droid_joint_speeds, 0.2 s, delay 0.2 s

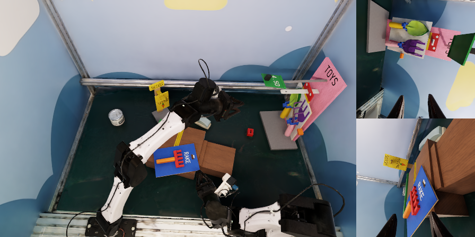R joints 81 82 14 53 61 85, 189 -51 132, 94 32 -14, -3 -32 -95, 42. L joints -42 127 128 -21 31 -89, 398 -184 319, 24 -92 -30, 23 -25 94, 33. Camera -100 17 963, 56 4 -83, 4 -100 -1

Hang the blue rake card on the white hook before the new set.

[0.04, 0.83, 0.56, 0.27, -0.10, 0.04, 0.57, 0.00, 0.00, 0.00, 0.00, 0.00, 0.00, 0.66]
